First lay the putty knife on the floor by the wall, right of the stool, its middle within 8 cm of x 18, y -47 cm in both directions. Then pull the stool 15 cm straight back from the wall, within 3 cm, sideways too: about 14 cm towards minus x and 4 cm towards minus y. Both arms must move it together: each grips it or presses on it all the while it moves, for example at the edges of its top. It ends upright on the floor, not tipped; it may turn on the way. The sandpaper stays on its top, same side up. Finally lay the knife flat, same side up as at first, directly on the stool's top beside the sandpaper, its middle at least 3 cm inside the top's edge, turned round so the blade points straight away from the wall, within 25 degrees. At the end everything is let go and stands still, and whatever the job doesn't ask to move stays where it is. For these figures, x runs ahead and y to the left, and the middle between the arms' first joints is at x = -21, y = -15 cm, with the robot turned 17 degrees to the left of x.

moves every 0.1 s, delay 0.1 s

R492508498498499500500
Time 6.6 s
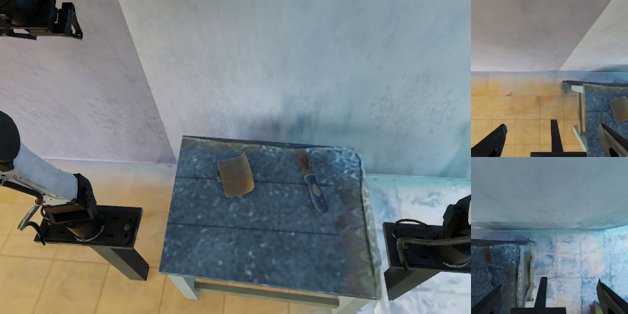C556 R615602377505589544600499491092 L405601395502592540600501491092

R485516495497498499500
R478523492496498499500
R475522491496499498500
R474523490496500498500
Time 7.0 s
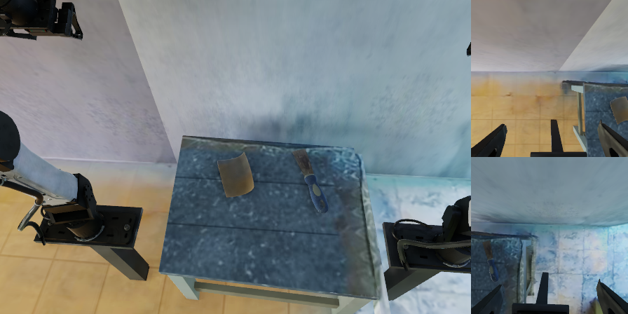C556 R609609375503592539600499495092 L405601395502592540600501491092

R475524491496500498500
R476525491496501498500
R477525491496501498500
R477525491497501498500
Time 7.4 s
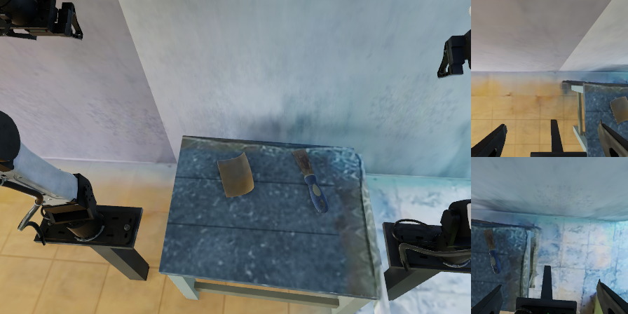C556 R599618372503594533600497500092 L405601395502592540600501491092

R477525491497501498500
R476525491497501498500
R476525492496501499500
R476525492496501499500
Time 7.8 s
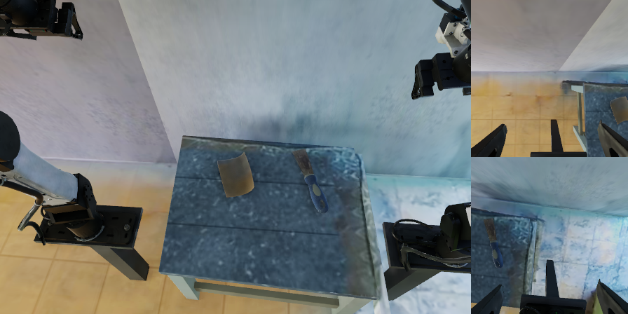C556 R590628368503596527600496504092 L405601395502592540600501491092

R475526492496501499500
R475527492496501499500
R475529493495501499500
R475529493495501498500
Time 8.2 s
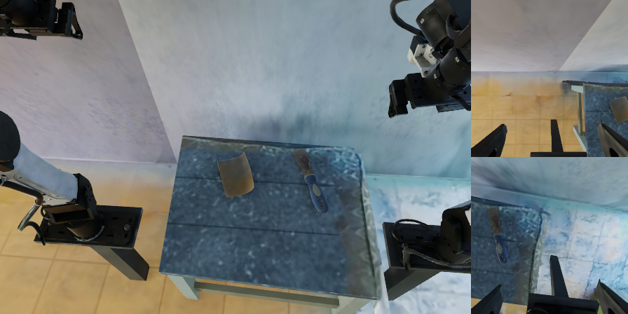C556 R581637365502598521600496508092 L405601395502592540600501491092

R474530492495501498500
R475529492495501499500
R475529492495501499500
R474529492495500499500
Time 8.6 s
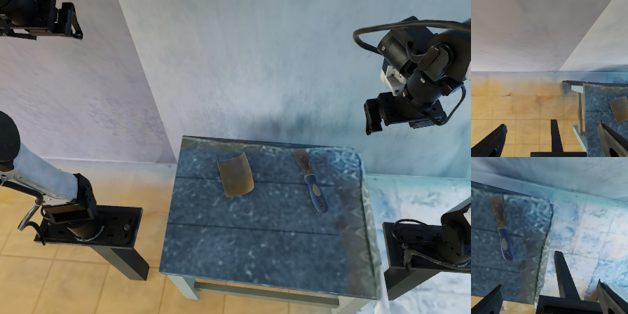C556 R572647362503599515599495511092 L405601395502592540600501491092

R473530491494499499500
R473530490494499499500
R473530489494499500500
R472530488493499501500
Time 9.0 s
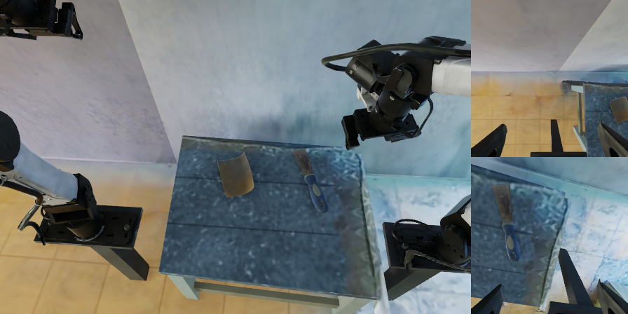C556 R564655360504599510599494514092 L405601395502592540600501491092

R471530488493499501500
R471531487493499501500
R471531486492499501500
R481521489494500501500
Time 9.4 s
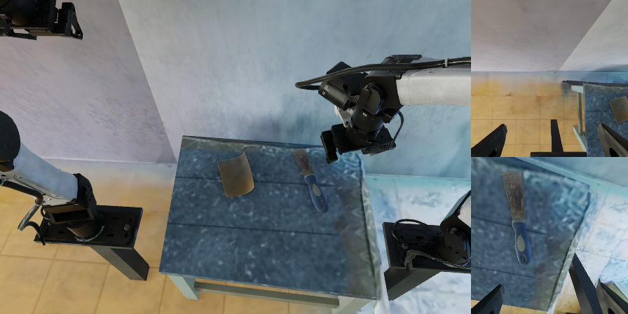C556 R554666357504600505598495518092 L405601395502592540600501491092

R482519490494500501500
R482517491496499501500
R481519491495498501500
R485513493496499501500
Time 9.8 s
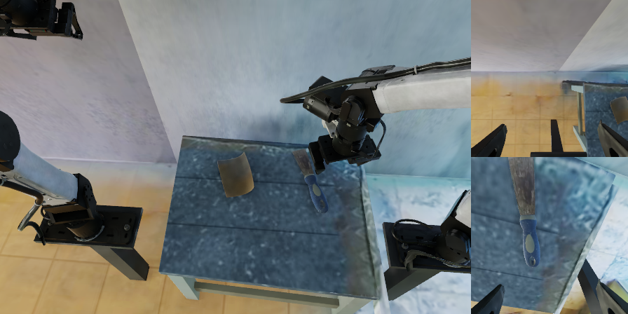C556 R548672354505600500598496520092 L405601395502592540600501491092

R487510494497500501500
R486508496498500502500
R485508497498499502500
R486507497498499502500
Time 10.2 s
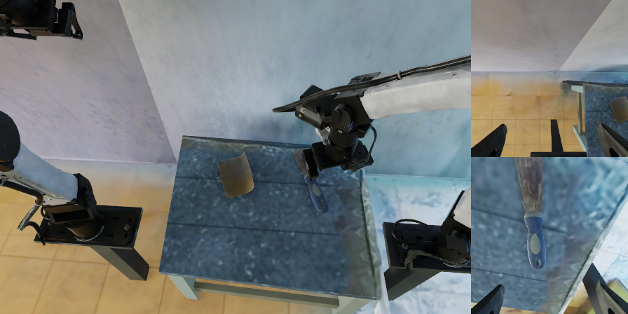C556 R546676353505600497598496521092 L405601395502592540600501491092

R486506497498499502500
R485504498498499503500
R485504499499499503500
R485502500
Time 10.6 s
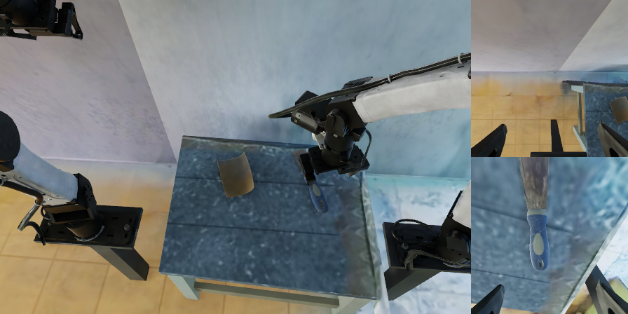C556 R545679351506600494597496522092 L405601395502592540600501491092

R487500501
R489499501
R489498502
R489498502
R489498502
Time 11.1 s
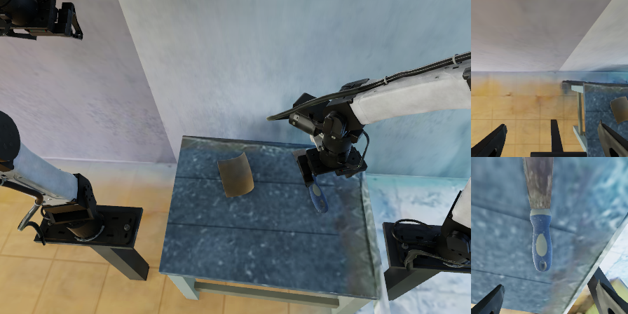C556 R544680351505600494597496522092 L405601395502592540600501491092

R491498502
R494498502
R497499501
hold
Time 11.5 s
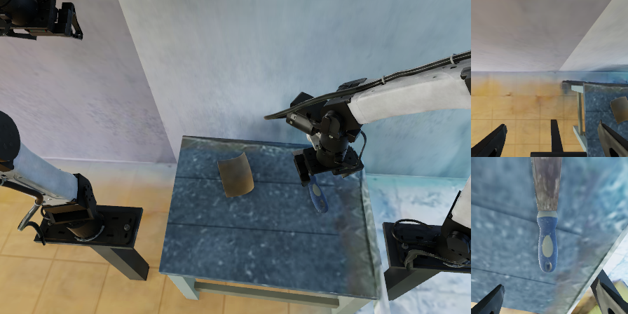C556 R541679351503600494597498522092 L405601395502592540600501491092

hold
hold
R499515502
R498530503
R502538500498499498500
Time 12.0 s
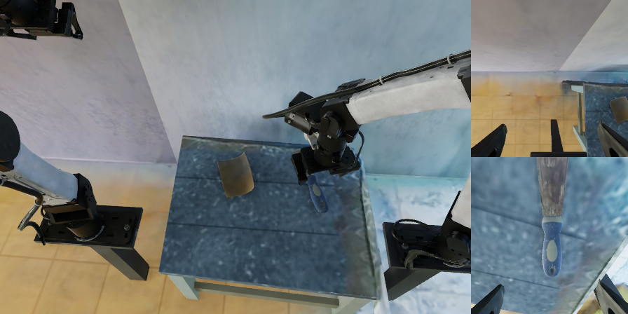C556 R540680352501600496597500522092 L405601395502592540600501491092

R511543493496499495500
R515545491496499495500
R516536490496499495500
R517525489496499495500
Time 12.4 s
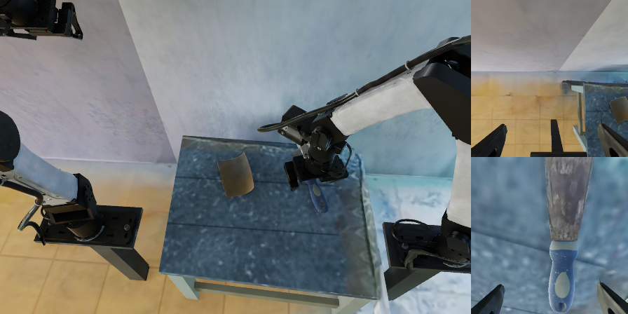C556 R537694355500600496598501522092 L405601395502592540600501491092

R514514491497499497469
R513509493498499497469
R514507492498499497486
R514507492498499497500
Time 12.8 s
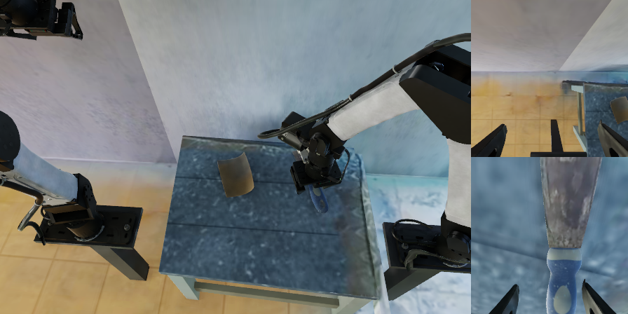C556 R537697354500600496598501522062 L405601395502592540600501491092

R514506492498499496500
R514506492497499496500
R511504494498499497460
R508503496499500498460
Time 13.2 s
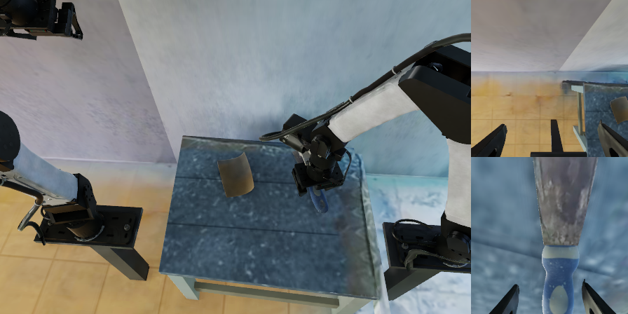C556 R539698353502600495597500523051 L405601395502592540600501491092

R505502498499500499460
R504501498499500499468
R504501498499500499468
R503501498499500499468
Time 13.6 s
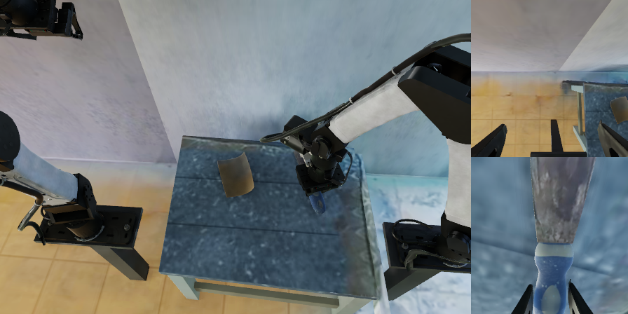C556 R539698353502600494597499523033 L405601395502592540600501491092

R503486498
R502471499
R499448501
R486428511505501506490
R477440519508501510490
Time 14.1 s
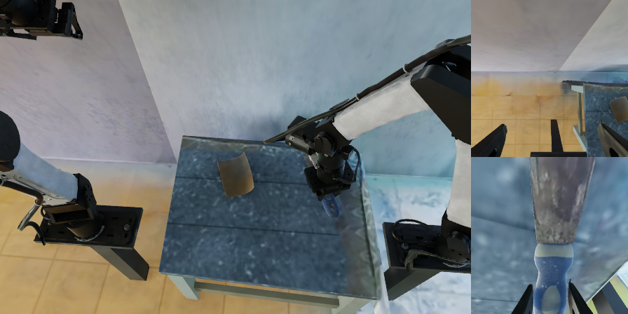C556 R546692347512598487597491524033 L405601395502592540600501491092

R473461522509501511490
R482480515506501507490
R487485511504501505490
R486486511504501506490
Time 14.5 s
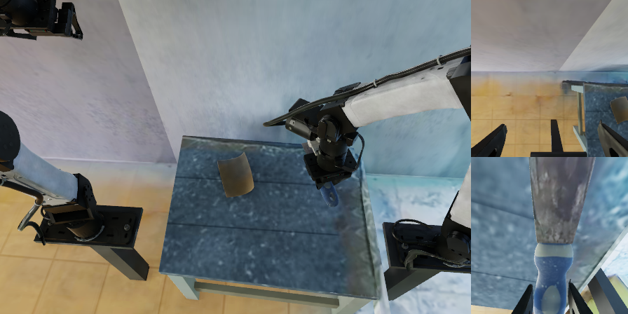C556 R543683349508599490597495524033 L405601395502592540600501491092

R486486512504501506490
R487487511504501505490
R490489508503501504490
R495493504502500503490
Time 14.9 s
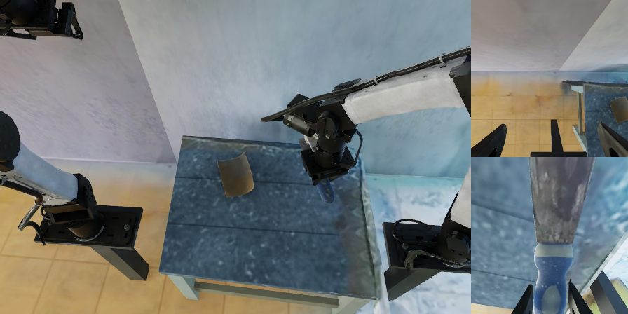C556 R541680352505600493597497524033 L405601395502592540600501491092

R499497502
hold
hold
hold
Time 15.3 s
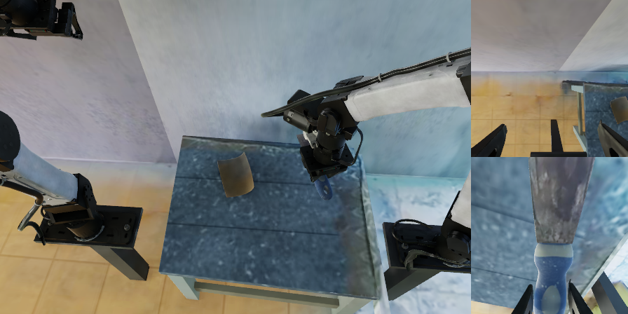C556 R540679352503600494597499524033 L405601395502592540600501491092

hold
R512502501500502499490
R524503504500505499490
R537505504500507499490
R544508503499507498490
R546509503499506498490
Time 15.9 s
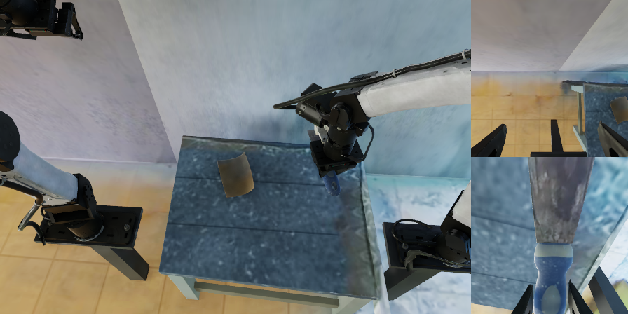C556 R547678355502600494599499516033 L405601395502592540600501491092

R545510503499506498490
R545510502499505498490
R545510502499505498490
R545510501499505499490
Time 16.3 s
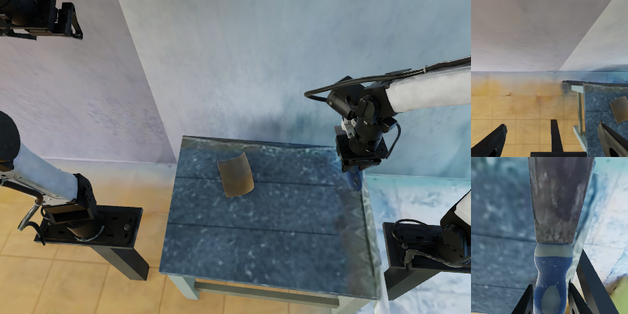C556 R561679358501600494600499505033 L405601395502592540600501491092

R544510501499505499490
R544511500498504498490
R543513500498504498490
R542516500498503499490
